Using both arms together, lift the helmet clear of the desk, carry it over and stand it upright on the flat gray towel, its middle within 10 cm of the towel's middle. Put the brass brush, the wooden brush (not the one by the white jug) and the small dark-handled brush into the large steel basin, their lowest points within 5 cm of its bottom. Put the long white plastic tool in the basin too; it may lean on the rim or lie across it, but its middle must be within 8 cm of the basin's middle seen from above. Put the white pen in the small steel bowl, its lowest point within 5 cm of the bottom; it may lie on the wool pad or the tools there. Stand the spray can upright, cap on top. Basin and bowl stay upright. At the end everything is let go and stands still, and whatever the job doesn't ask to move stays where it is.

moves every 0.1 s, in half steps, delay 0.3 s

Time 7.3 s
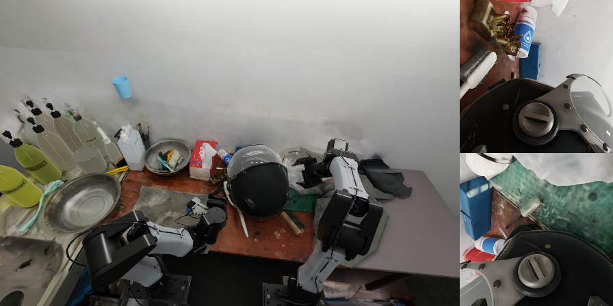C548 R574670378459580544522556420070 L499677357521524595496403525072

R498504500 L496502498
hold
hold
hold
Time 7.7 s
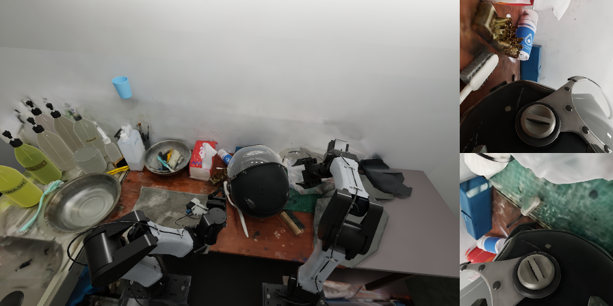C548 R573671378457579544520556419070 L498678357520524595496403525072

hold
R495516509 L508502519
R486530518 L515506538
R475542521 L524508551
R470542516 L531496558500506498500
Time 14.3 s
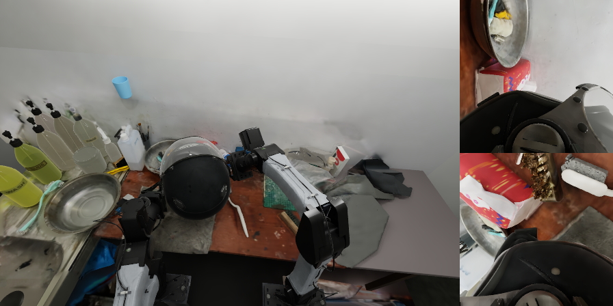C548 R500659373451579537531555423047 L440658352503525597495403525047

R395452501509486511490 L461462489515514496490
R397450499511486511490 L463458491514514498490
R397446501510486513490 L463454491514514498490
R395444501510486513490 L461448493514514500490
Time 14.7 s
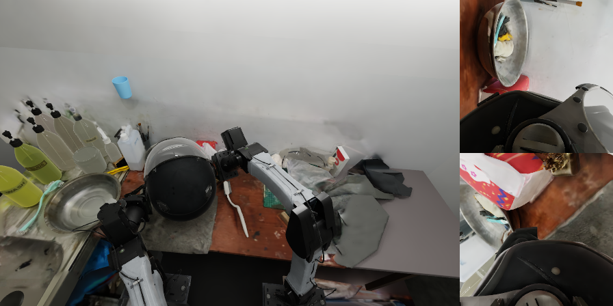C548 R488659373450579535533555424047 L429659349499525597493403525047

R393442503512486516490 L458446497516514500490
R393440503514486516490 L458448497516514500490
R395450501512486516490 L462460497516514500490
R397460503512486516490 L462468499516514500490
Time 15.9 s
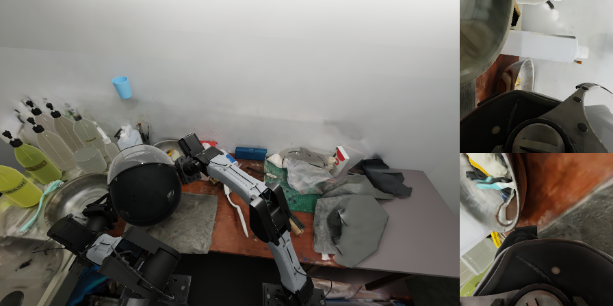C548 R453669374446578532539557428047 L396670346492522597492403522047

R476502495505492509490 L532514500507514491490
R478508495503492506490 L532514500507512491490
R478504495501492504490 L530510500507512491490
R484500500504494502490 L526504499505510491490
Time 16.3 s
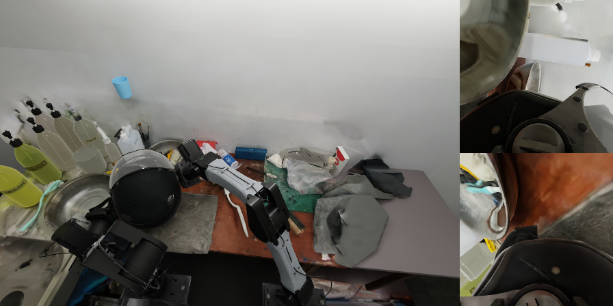C548 R453675374446578532539557427047 L396675346493523597491403522047

R488498502504494502490 L520496499505508491490
R491498505504496502490 L518492498505508493490
R495500507504496500490 L516494498505506493490
R497504510504498500490 L514496498505504493490
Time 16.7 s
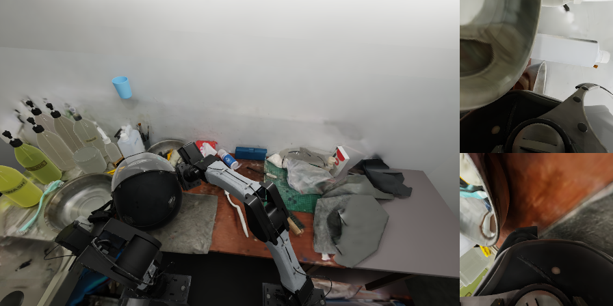C548 R454678373447579531540555427047 L396679345493524597490403524047

R500506512504498499490 L512498498505504493490
R504510513504500497490 L510500497503502490490
R504510515 L511500495503502490490
R504510515 L511500495503502490490
R504510515 L510500497503502492490
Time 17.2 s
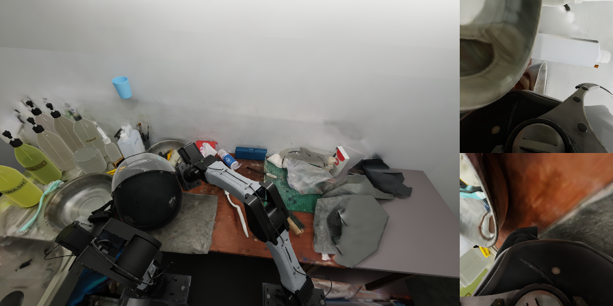C548 R454678373447579531540555427047 L396679345493524597490403524047

R504510513504500497523 L510500497503502492523
R504510515504500497523 L511500495503502490523
R504510515504500497520 L511500495503502490520
R502506512 L508502497
R500506512 L506504497
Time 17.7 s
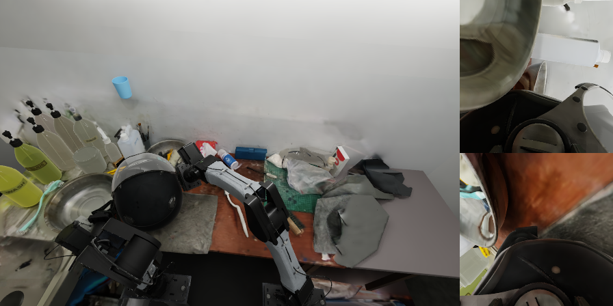C548 R454679373447579531540555427059 L397679345493524597489403523058

R500506512 L506504497
R501504510 L506504499
R501502506 L506504499
R501500506 L504502499
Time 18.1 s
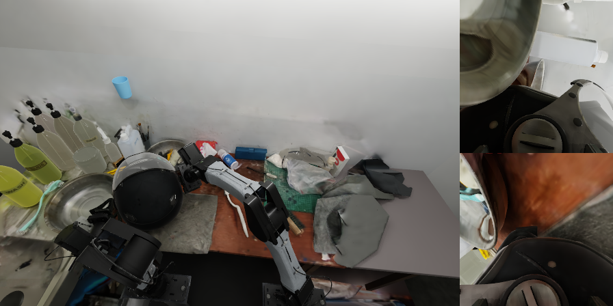C548 R454679374448579532540556427069 L397678345494523597486403522069

R501498504 L504502500
R500498504
R500496504
R500496502
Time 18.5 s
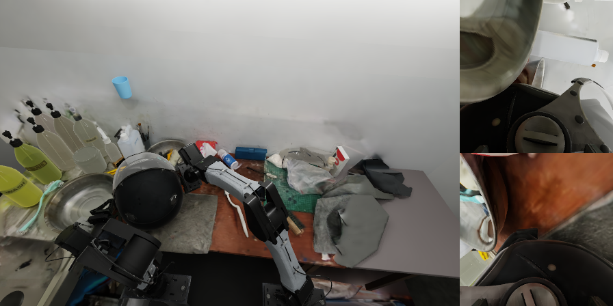C548 R454680375448579532541556428070 L397679345494523597486403522069

R500496502
R500496502
R500496502
hold
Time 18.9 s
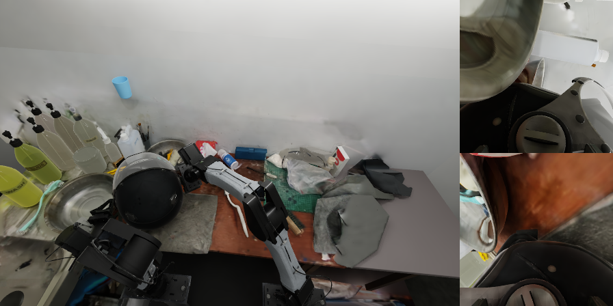C548 R454680375448579532541556428070 L397679345494523597486404522069

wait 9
R514488502 L491494489
R526478505 L483486478
R541464507 L472474466
R551448508 L454452462504502517500
R566448518508488499500 L466424466502506532500
R576450522513476496500 L492408471501514542500
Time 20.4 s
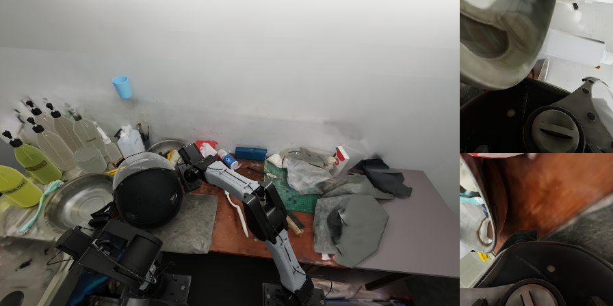C548 R455681374449581530542554427070 L399681341497526597475406524069

R564456516515474496500 L499412480500516550500
R557466509515470496494 L500410482501516557500
R554472503515468494494 L507412479497514552500
R559474499515466494500 L513408477497514552500
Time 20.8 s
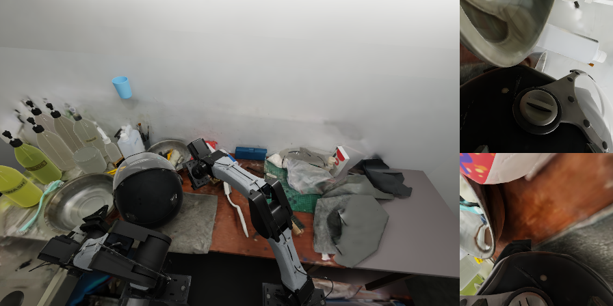C548 R463679378450582528547553430070 L399674336500527596474407526069

R564476502515466492500 L513406477497514556500
R566480502515464490500 L519410478497514556500
R564482502515464490500 L523414479495516556500
R562482504515464492493 L528420483493516554496
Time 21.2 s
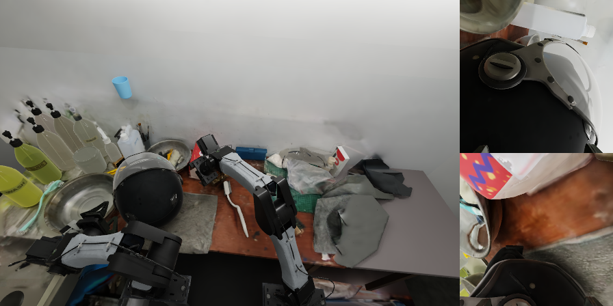C548 R470679380449582525559554440064 L405662333505529596483406529069

R562480506517464492493 L532426486493516554500
R560478507517464492500 L538434487490514549500
R567480510519458490500 L546442490488516549500
R573480515521454491500 L553448495486518547500
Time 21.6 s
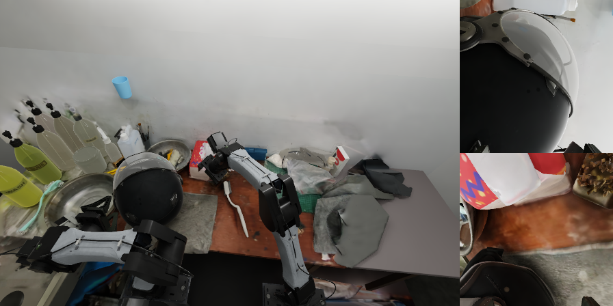C548 R479680382451585520571552453059 L413649330508530595498405531067

R553480515519464494500 L535466496487514537500
R555488515517462492494 L540476503488512531500
R561498514515458490494 L549480508486514529500
R570506517518452488494 L567482514482514528500
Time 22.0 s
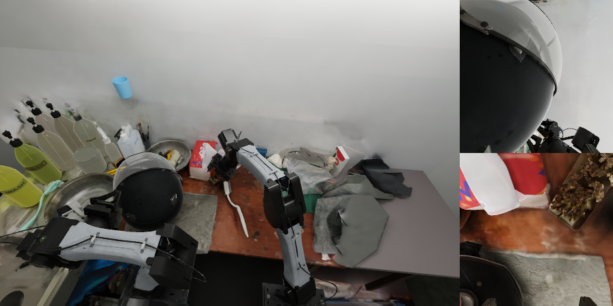C548 R490680384453587516582550472058 L423639329509535593520408533066

R582518522518450486500 L570486519481510522500
R582524520516448484495 L566500522478504511494
R578520520518446484500 L558520523474494501494
R576518520518446484500 L541544529468484498500
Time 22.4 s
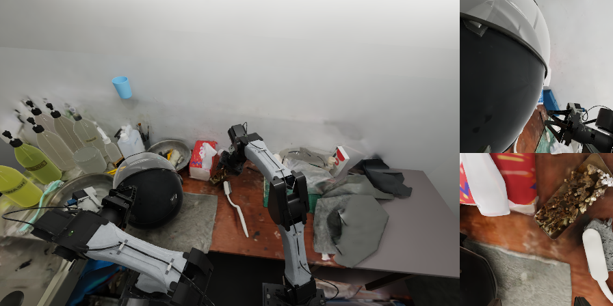C548 R498678386455588514588547490050 L433636332515540591544415530066

R580518520518446482500 L522552533469476504500
R582520522518446482500 L507550539474470515500
R586522523519446480500 L500546546479470524500
R588524521519448480500 L501544555482474528500
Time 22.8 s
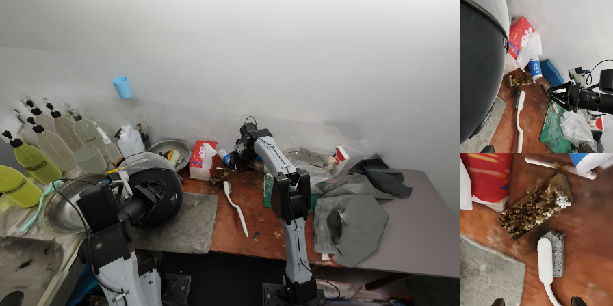C548 R512680390459591509590539519047 L454637337530548583559423523061

R590522521519448478500 L505546559484478530500
R590522519517448478500 L511546558488484533500
R590524519517448478500 L517542557492488533500
R591526517517448478500 L519542555492494533500
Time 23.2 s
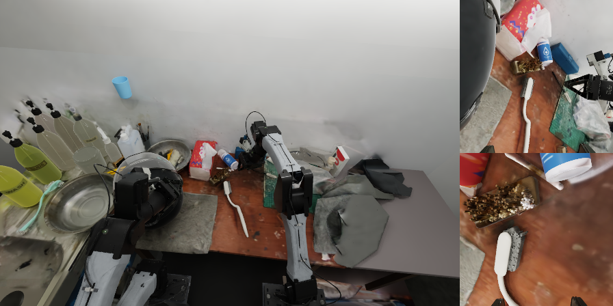C548 R524682393464593507585529544046 L463644343527559576567431529061

R591524515515448478500 L523542555494496533500
R591522515513448477500 L525540556494500533500
R591524515513448477500 L529536556496504534500
R591526515513448477500 L531530556498506534500
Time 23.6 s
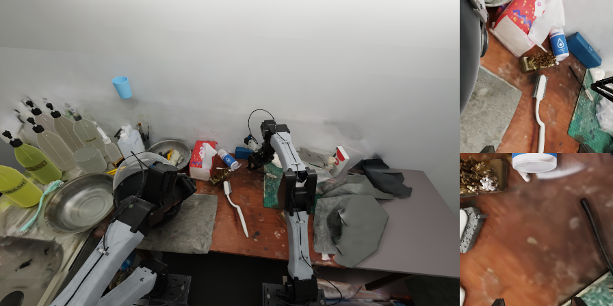C548 R534684397470595509575518564046 L470651349522567571576442531061

R591526513513448477500 L535524561500510532500
R585524511511448477500 L538516563502512531500
R580522508511448477500 L538516565504512531500
R554518503506462485500 L540518566504514531500
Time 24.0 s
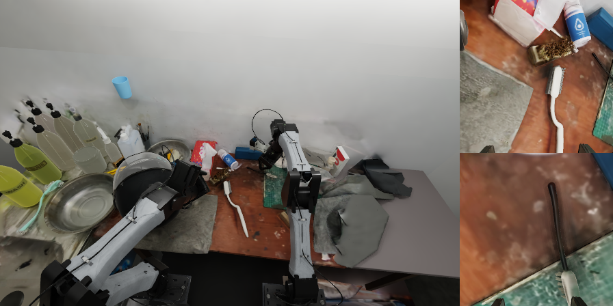C548 R548686402478597512556503583046 L479664356516577561586458530061

R535516496501476490500 L538522567502514532500
R519514494499488494500 L538524567502514532500
R515514494497496496500 L540524567504516531500
R515514494 L540526567504516531500
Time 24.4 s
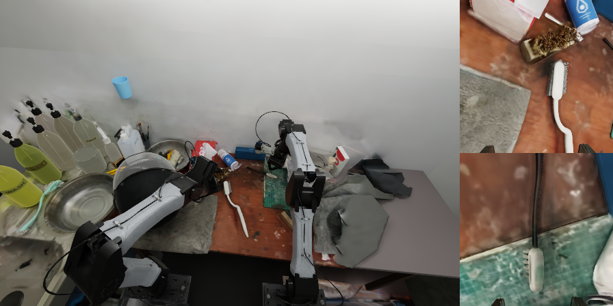C548 R556687403483598513537494593046 L487672363512582555593471523061

R513514494 L540528567502516531500
R513514494 L525512556505510525500
R511514493 L520510551507510523500
R507512495 L516508550507508521500
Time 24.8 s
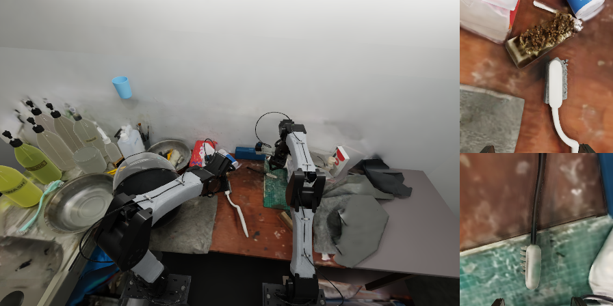C548 R557687403484598513535493594046 L493680369508586550597482515061

R502508496 L518512551505508521500
R500504498 L513512542506506519500
R498504498 L509506537506504517500
R498504498 L508502535508504517500
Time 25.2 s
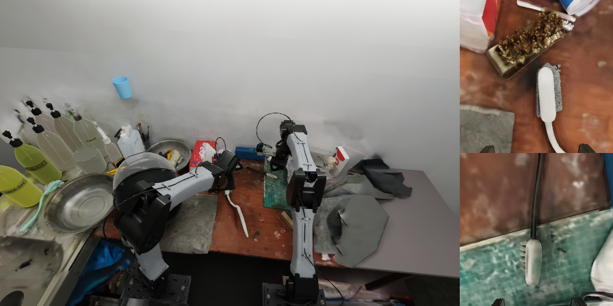C548 R558688403485598512535494593046 L498684374505588548599489509061

L507500537508502515500
L504502535506502515500
L504502535506502515500
L504502533506502515500
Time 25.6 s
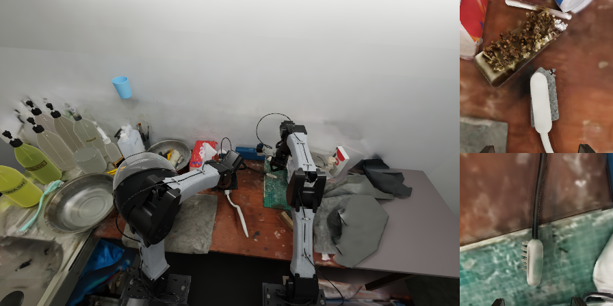C548 R558689402485598511535495593046 L501688377503589546600494505061

L504504533506502515500
L502500531508500513500
L499496526509500511500
L497492526509498511500
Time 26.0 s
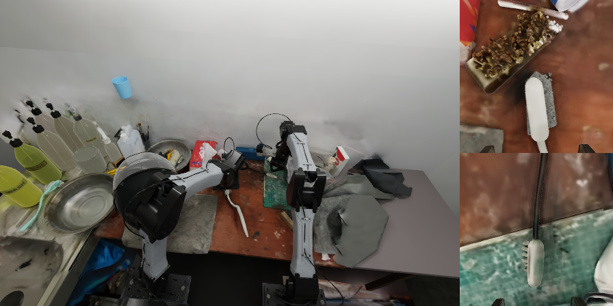C548 R558689402485598511535495593046 L502690378502589545600496503061

L495490526509498511500
L495490526509498509500
L495492524509498511500
L496494520507498509500
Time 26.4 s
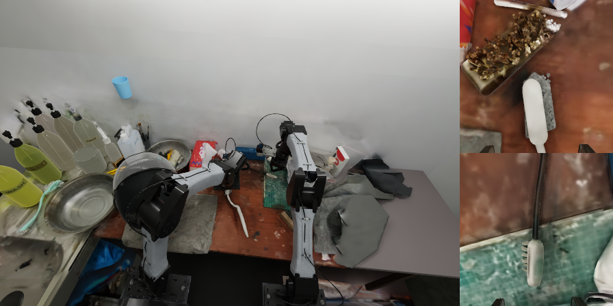C548 R558689402485598511535495593046 L503690379502589545600497503061

L496496514505500507500
L495498505
hold
hold
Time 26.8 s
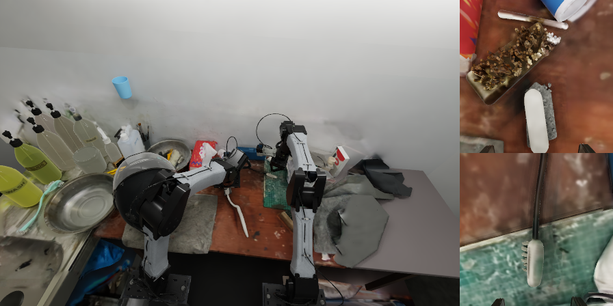C548 R558689402485598511535495593046 L503689381499588547600500503061

hold
hold
L506518501494494497500
L512536503488488499500
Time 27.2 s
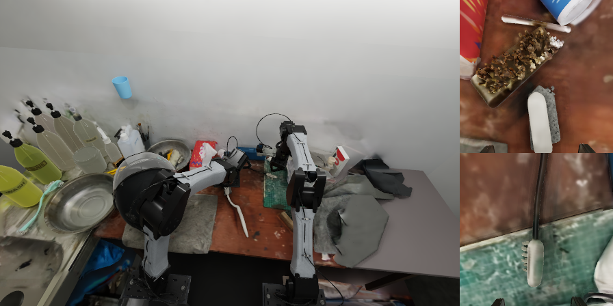C548 R558689402485598511535495593046 L502689382497588548600502503061

L511556505484484498500
L512562503486484496500
L510554501489486493500
L508532501493490491500
L510524503497492492500
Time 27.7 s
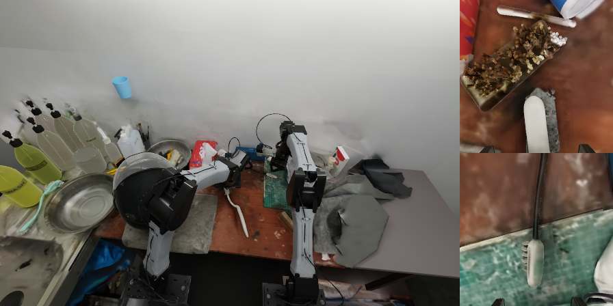C548 R558689402485598511535495593046 L503695383494590544600504506061

L509522505501494492500
L505526505499494492500
L500528500497494496500
L499532494495496495500
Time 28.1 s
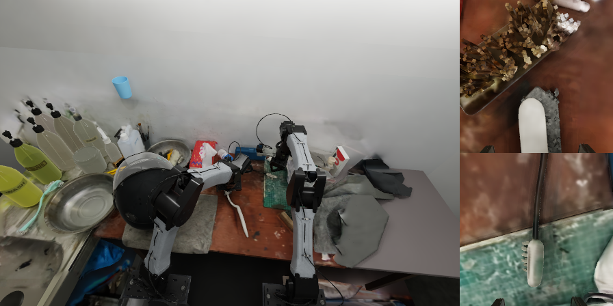C548 R558689402485598511535495593046 L504701383493591541600504509061

L499528494497496496500
L497530492494496497500
L494536487492496499500
L492538487492496499500
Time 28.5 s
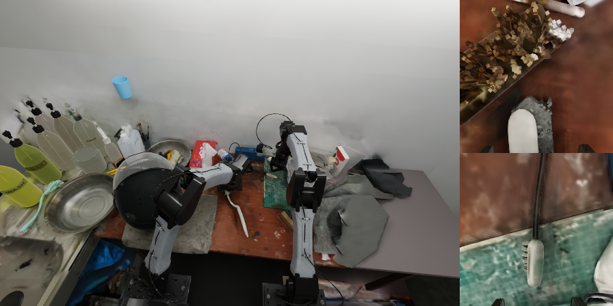C548 R558689402485598511535495593046 L505703385494590543600502509061

L492532487494496497500
L492526487494496497500
L490524483492496499500
L492522485492496499500
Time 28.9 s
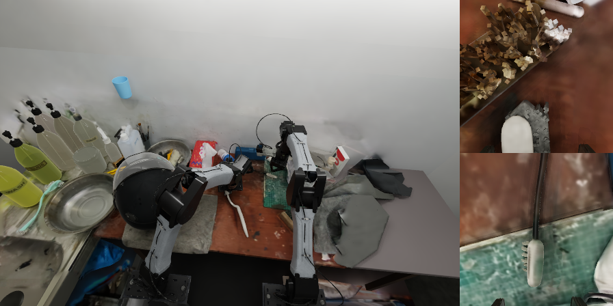C548 R558689402485598511535495593046 L505705386494590543600502509061

L492522485494496499500
L492522485494496497500
L492520485494496499460
L495512491496498498460
L498504498498498498460
